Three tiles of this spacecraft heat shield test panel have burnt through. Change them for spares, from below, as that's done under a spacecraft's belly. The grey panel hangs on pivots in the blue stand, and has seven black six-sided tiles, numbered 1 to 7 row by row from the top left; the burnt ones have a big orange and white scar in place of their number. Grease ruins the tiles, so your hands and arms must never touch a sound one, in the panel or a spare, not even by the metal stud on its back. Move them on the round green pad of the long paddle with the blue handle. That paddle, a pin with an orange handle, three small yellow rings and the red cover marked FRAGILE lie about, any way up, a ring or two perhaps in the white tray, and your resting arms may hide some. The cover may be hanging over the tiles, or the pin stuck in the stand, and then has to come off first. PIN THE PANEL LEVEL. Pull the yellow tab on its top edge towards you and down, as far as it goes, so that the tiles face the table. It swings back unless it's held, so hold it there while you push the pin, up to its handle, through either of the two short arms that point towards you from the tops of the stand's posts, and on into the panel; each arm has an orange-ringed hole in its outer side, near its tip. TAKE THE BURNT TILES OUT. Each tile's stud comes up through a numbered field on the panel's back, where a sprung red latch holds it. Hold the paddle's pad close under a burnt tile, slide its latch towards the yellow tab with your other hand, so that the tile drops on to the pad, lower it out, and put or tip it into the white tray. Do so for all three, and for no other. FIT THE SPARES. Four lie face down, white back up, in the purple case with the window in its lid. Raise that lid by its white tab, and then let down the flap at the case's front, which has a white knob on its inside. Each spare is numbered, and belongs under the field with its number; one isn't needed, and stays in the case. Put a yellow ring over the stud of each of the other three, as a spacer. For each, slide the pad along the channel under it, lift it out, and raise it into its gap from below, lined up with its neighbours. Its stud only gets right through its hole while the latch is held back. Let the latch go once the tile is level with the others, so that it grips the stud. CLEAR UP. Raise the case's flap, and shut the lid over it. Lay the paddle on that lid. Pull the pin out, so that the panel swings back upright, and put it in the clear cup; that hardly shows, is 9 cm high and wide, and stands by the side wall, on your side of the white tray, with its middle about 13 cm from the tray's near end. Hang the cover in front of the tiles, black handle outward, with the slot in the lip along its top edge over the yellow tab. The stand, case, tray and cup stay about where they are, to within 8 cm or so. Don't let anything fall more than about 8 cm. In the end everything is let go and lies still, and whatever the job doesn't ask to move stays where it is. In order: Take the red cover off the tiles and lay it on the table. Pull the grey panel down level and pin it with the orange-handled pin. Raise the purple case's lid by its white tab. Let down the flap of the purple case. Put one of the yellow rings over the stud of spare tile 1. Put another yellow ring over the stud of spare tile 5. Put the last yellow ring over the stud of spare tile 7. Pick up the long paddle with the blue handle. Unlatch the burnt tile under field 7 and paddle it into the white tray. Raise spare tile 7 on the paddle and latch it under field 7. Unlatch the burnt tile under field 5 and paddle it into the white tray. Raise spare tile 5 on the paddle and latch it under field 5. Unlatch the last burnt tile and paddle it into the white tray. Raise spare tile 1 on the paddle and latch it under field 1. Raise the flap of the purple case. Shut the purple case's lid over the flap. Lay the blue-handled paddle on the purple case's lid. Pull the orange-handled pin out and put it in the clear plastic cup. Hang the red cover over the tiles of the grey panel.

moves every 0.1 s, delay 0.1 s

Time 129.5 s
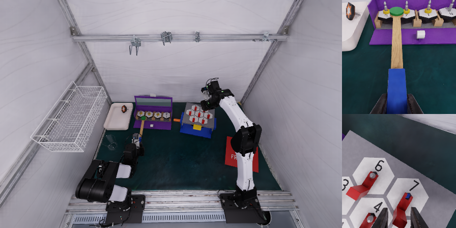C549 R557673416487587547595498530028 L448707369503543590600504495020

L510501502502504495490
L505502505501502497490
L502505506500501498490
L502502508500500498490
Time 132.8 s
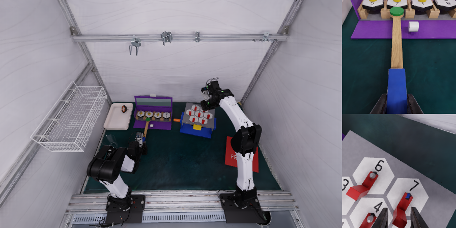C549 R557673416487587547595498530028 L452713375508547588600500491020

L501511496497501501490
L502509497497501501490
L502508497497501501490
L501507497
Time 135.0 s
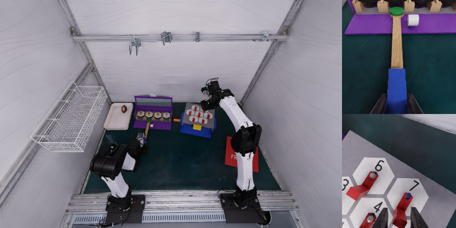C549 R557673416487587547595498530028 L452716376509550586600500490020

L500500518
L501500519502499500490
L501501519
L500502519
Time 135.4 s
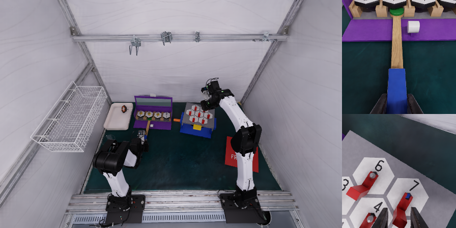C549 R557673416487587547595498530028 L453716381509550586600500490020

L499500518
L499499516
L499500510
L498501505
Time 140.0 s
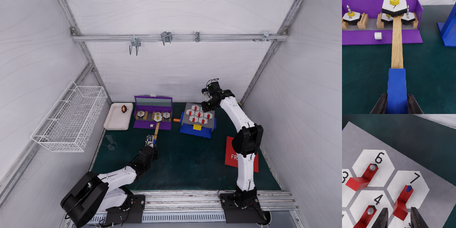C549 R558674413488589545595498530028 L474698360514545588599497485020

L523520479497494503490
L523518480498494503490
L515512487499493503490
L517509488501493502490
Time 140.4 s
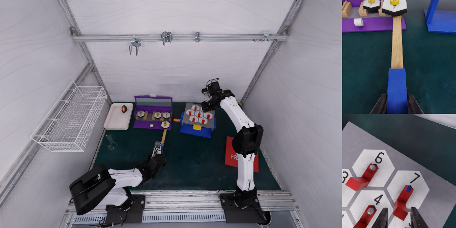C549 R558674413488589545595498530028 L485705351517548586598498481020

L520508487501493503490
L523511485501494504490
L527510485501496504490
L525510486501496505490
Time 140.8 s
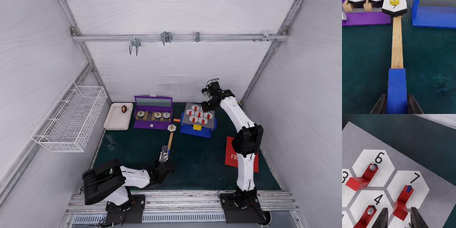C549 R558674413488589545595498530028 L496707346520548585598496479020

L525511486501496506490
L527510488501496507490
L527510489502496507490
L527509491502497508490
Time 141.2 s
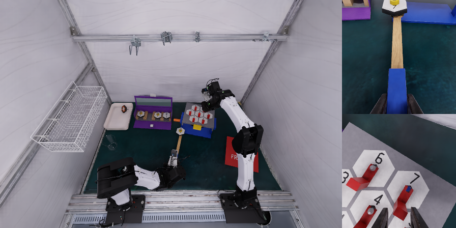C549 R558674413488588545595498530028 L509708341524549584597494476020

L527508492502498509490
L528507493502499510490
L523506495502499511490
L520506505501498512490
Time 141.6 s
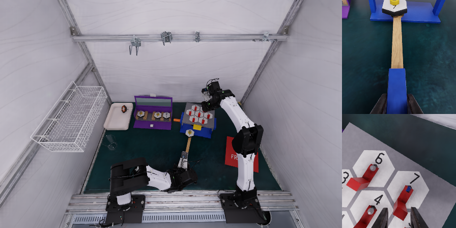C549 R558674413488588545595498530028 L524708337528549583596493472020

L518507515501498514490
R500501500500500500483 L516507526500498515490
R500501500500500500483 L513509534499498516490
R500501500500500500491 L506511531498498516490
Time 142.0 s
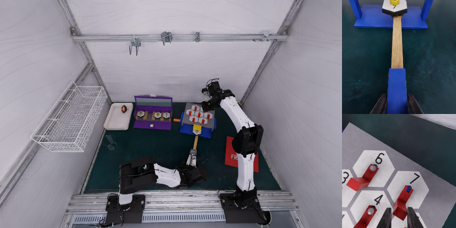C549 R558674414488588545595498530019 L535705342528549583596494471020

R499501500500500500494 L507512530498499516490
R500501500500500500494 L510513529497500517490
R500501500500500500494 L510514526497500516490
R500501500500500500504 L510513529497499515490
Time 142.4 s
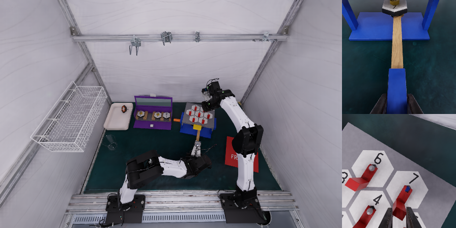C549 R558674414488588545595498530017 L541703353524551582596498473020

L510514529496499515490
L508514525496499515490
L506511523497499513490
L502510518498499512490
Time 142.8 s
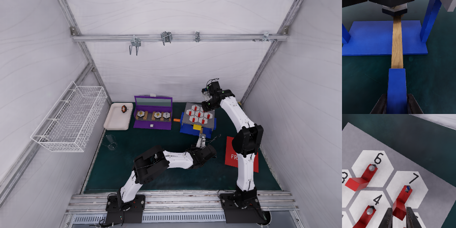C549 R558674414488588545595498530017 L548701364522553582596501474020

L501510513498499511490
R499501498 L498507508499498509490
R498501496499499500500 L495505504499498508490
R497501494 L494504502499498507490
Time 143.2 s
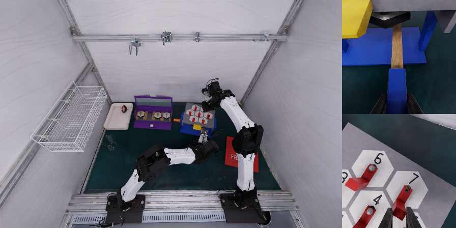C549 R558674414488588545595498530017 L550699368522553582596501474020

R497501493 L494503502500498506490
R496501492 L495500502500497505490
R496501490498498500500 L495497502501497504490
R496501488497498499500 L495495502501497504490
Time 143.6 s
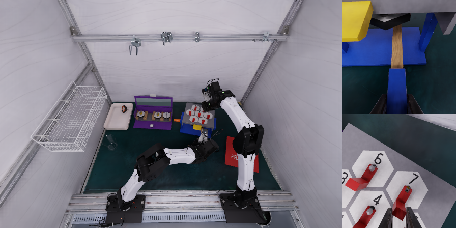C549 R558674414488588546595498530017 L550698368521553582596502474020

R495502486497498499500 L495493502501497503490
R495502485496498499500 L495492502502497503490
R495502486496498499500 L495492502501497503490
R495502487496498499500 L495492502501497503490
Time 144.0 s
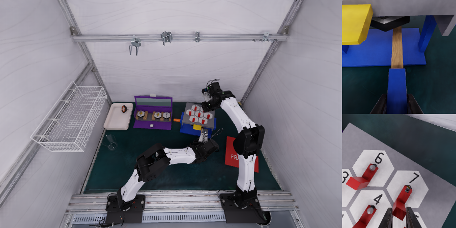C549 R558674413488587547595497530017 L550698368521553582596502474020

R495502487496498499500 L495492502501497503490
R496502487496498499500 L495493502501497503490
R495502487496498499500 L494493502501497503490
R496502488496498499500 L494494502502497503490
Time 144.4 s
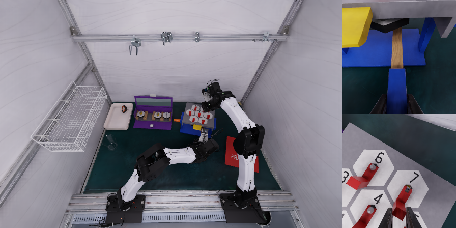C549 R558674413488588547595498530017 L551697368521553582596502474020

R496502489496498499500 L494496502502498503490
R497501491497498500500 L495497501502498502490
R497501494 L497497501
R498501496 L499497501
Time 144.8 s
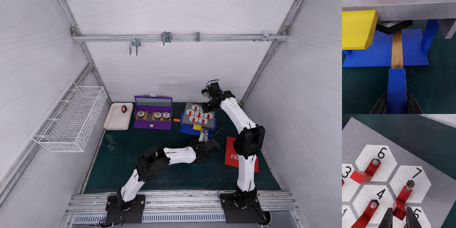C549 R558674411488588545595497530017 L550697369519553582597504475020

R498501497 L500497500
R498500498 L501498500
R498501498 L501498500
R498501499
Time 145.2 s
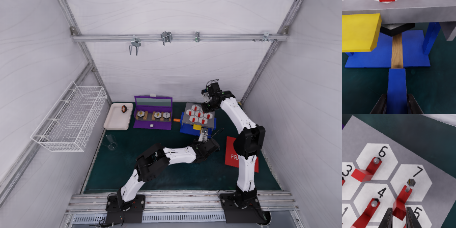C549 R557674411488589545595497530017 L549696369518552583597505476020

R498501499
R498501499
R498501499
R498501499
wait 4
L502500501
L503500502
L503499502
L503500502
L501503501
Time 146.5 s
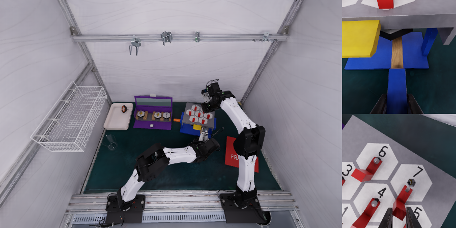C549 R557674411488589545595497531017 L550695369518552584597504476020

L500505501
L500505501
L500505501
L500505501
L500505501
L500505500
L500505500
L500505500
L500505500
L500505500
L501502500499500500490
L501499499500500499490
L501496499
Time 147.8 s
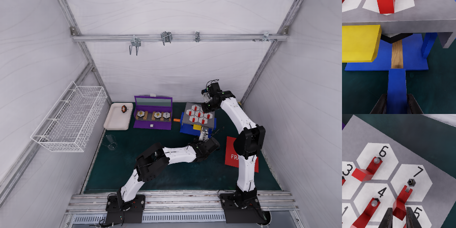C549 R557674411488589545595497531017 L550694370519551584597504476020

L501494499500500498490
L501489499501500497490
L501485500501500496490
L502482500501500496490
L502479500502500495490
L502480500501500495490
L500482499501500496490
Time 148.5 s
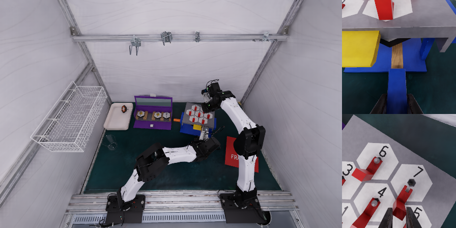C549 R557674411488589545595497531017 L550693370519551584597503476020

L500482499501500496490
L500483499501500496490
L500483499501500496490
L500483499501500496490
L500484499501500496490
L500488499
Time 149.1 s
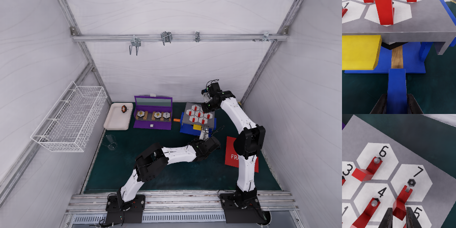C549 R557674411488589545595497531017 L551691370520550584597501476020

L500495499
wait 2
R502499503500501500500
R504498506501502500500
R504497509
R505496512502502500500
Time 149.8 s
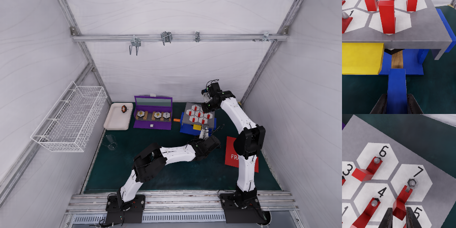C549 R557674411488589544595497531017 L550689370521550584597500476020

R505497512502502500500
R505496512503502500500
R505497512504502500514
R505497512504502500511
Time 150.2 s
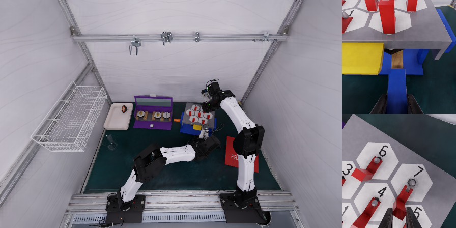C549 R557674410487589543595498532019 L551689370521550584597499476020

R506497512504502500507
R509496514505504498500
R509496514505504498500
R509497514505503498500
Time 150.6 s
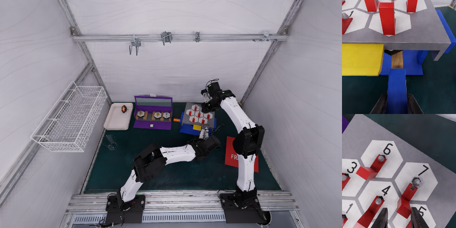C549 R556674410485590542595501533029 L551688370521549584597499476020

R508497512505503498500
R507497510504503498500
R507491509505503498500
R507486508506503498500
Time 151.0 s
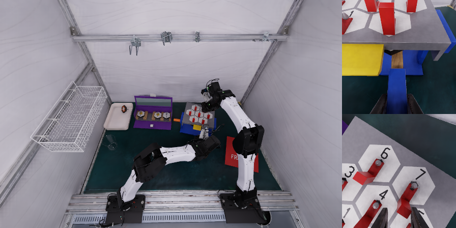C549 R557674411485589543595500532029 L551688370521549584597499476020

R506479507508503499500 L499505500500500501490
R505472507509502500500 L499509500499500502490
R505462508512503501500 L499517500499500504490
R504451508516504502500 L500525500498500506490
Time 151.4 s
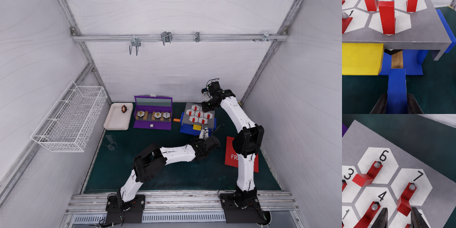C549 R557672412485588545595500532029 L551689370521549584597499476020

R506455501517508502500 L500528500497500506490
R509457493519511503500 L500532501497500507490
R514464480521515503500 L500531501497500507490
R518468476522517504500 L499531500497500507490
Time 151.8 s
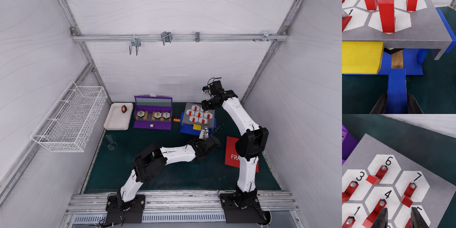C549 R556667410484584552596500529029 L551689370521549585597499476020

R518471485521516503500 L499529500497500507490
R516472493520515503500 L499528499497500507490
R515477497518513502500 L499529499496500507490
R515485493515512501500 L499528499496500507490
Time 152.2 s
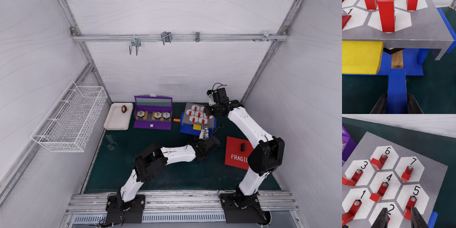C549 R558665401487577562598501520029 L551690371521549585597499477020

R515484493514511501500 L499525499497501506490
R514480498513509501500 L499515499497501504490
R513481501511508500500 L499505499
R511484501509506500500
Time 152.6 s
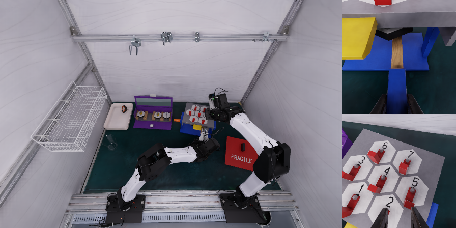C549 R559666397489574566599501515029 L550697371518552584597504477020

R511490499507506499500 L501500498
R511492497506505498500 L502499499
R510491497507504498500 L502499499
R511489498507504499500 L502498500
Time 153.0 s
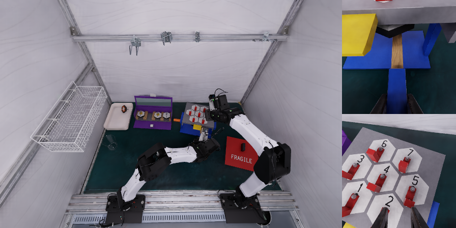C549 R559668397489574566599501515029 L550697370517552583597505477020

R511486500507505499500 L502499500
R510483502508505499500 L502499500
R510483502508505499500 L501498500
R510483502508505499500
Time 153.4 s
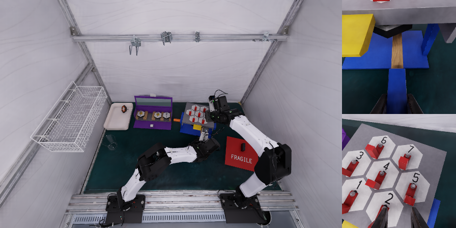C549 R559669396489574566599501515029 L551697370518553583597504476020

R510484502508505499500
R509485502507504499500
R507490502504503499500
R504497502
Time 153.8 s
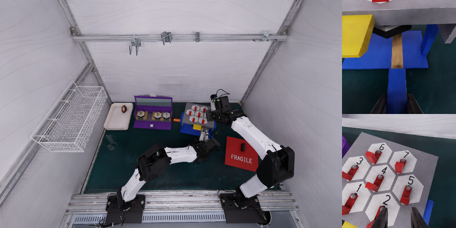C549 R561665396491570571599500513029 L551697370518553583597504476020

R503502501
R502502501
R501503501
R500503500
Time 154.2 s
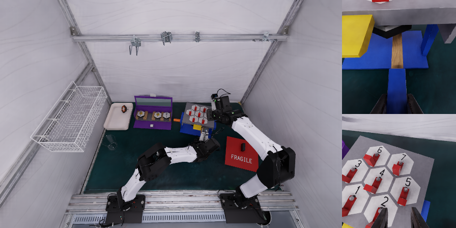C549 R561664396492570571599499511029 L551697370518553583597504476020

R500503500
R500502500
R500502500
R499502500
R499502500
R499502500
R499502500
R501508503498500499500 L500498495501499500490
R502514505497501499500 L500497489502499499490
R503521507495501498500 L500496480
R504523509494501498500 L499496471503499500490
R503516507496501499500 L498493476503499500490
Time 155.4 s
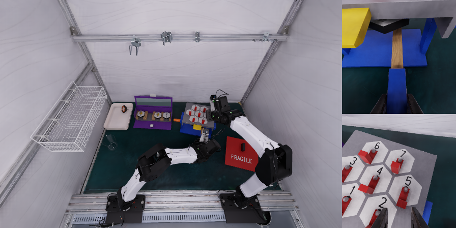C549 R562669397494573569599498511029 L551698367519553583597504476020

R502511505 L497489478503499499490
R500504504499500500500 L494488483504498499490
R500504504 L492490484503497500490
R500504504 L492492489503497500490
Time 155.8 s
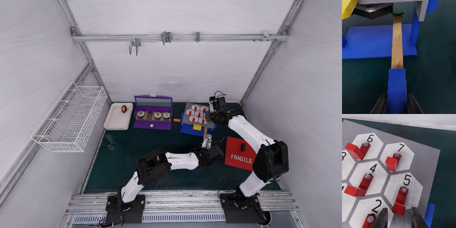C549 R562673398495575566599497510029 L553697359521552583596504473020

R500501504 L494490492503498499490
R500498503 L494487494503498499490
R500498503 L494485497503498498490
R500498503 L495484498503498498490
